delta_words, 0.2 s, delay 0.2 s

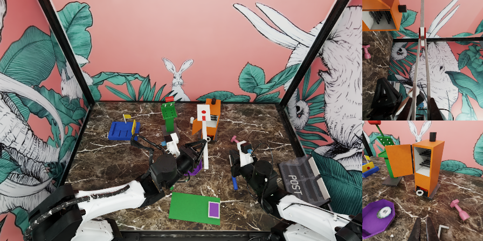R 223 723 432, -37 23 90, 93 0 38, 8. L 86 599 389, 70 -2 72, -1 -100 -3, 22. Camera 887, 1 77 64, 100 -2 0

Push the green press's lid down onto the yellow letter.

R right 0 tipaway 0 close 1 L right 17 down 61 near 15 tipaway 1 cw 5 tipright 1 close 13
